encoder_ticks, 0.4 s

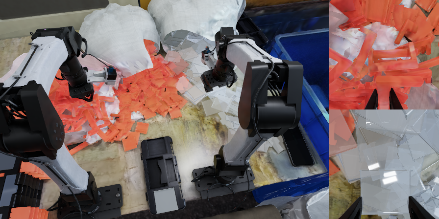R joints -10 93 65 -54 0 -21, 310 -272 84, 15 -2 -99, 19 -98 5, 66. L joints -5 101 87 -77 2 77, 316 186 134, -3 -3 -100, -99 -14 3, 18. Camera -121 1 739, 49 -9 -87, -19 -98 0
1938,3106,2788,1437,2047,1808,66,1989,3201,3036,1172,2069,2923,18

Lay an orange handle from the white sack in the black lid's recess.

1950,3091,2798,1420,2048,1824,59,1989,3201,3036,1172,2069,2923,4
